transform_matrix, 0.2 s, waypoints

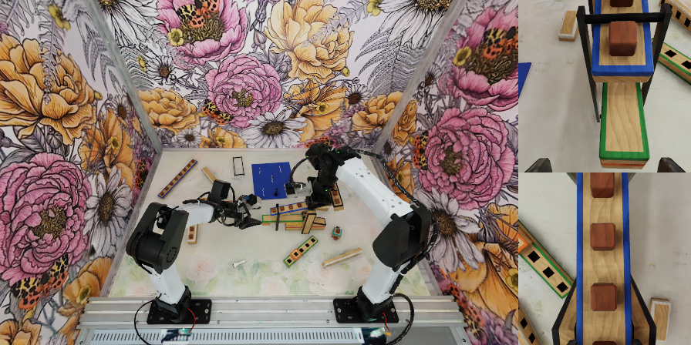R 305 -136 178, -1 19 -98, 100 1 -1, 31. L 311 47 86, 6 -90 -43, -100 -5 -3, 64. Camera -124 54 866, 64 -1 -77, -1 -100 1
right matrix: -0.011 1.000 -0.007 0.305 0.982 0.012 0.187 -0.136 0.187 -0.005 -0.982 0.178; gripper: 0.031
left matrix: -0.004 -0.998 0.062 0.311 -0.432 -0.055 -0.900 0.047 0.902 -0.030 -0.431 0.086; gripper: 0.064

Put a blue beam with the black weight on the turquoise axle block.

right matrix: -0.004 1.000 -0.006 0.304 0.975 0.005 0.222 -0.137 0.222 -0.005 -0.975 0.178; gripper: 0.000
left matrix: -0.001 -1.000 0.021 0.300 -0.408 -0.019 -0.913 0.056 0.913 -0.010 -0.408 0.098
